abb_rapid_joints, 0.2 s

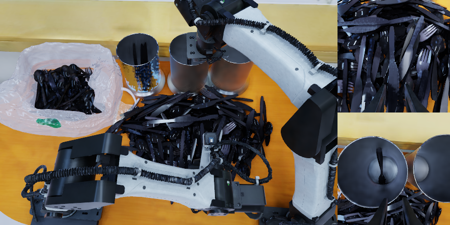R joints 39 119 119 -69 18 31, 405 -49 200, 46 -2 -89, 7 -100 6, 23. L joints -87 119 81 -51 -42 -89, 135 -67 60, 67 2 -74, 5 -100 2, 29. Camera -67 0 729, 46 7 -88, 8 -100 -3
T_ROB_R: MoveAbsJ [39.0,119.3,119.3,-68.9,18.0,31.0], vmax, fine, tool0;
T_ROB_R: g_MoveTo 23.1;
T_ROB_L: MoveAbsJ [-86.7,118.8,81.2,-50.6,-42.4,-89.2], vmax, fine, tool0;
T_ROB_L: g_MoveTo 29.2;

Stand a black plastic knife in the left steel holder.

T_ROB_R: MoveAbsJ [36.1,103.1,98.7,-60.4,10.4,26.7], vmax, fine, tool0;
T_ROB_R: g_MoveTo 23.6;
T_ROB_L: MoveAbsJ [-86.8,119.6,80.1,-49.4,-42.1,-88.7], vmax, fine, tool0;
T_ROB_L: g_MoveTo 19.3;
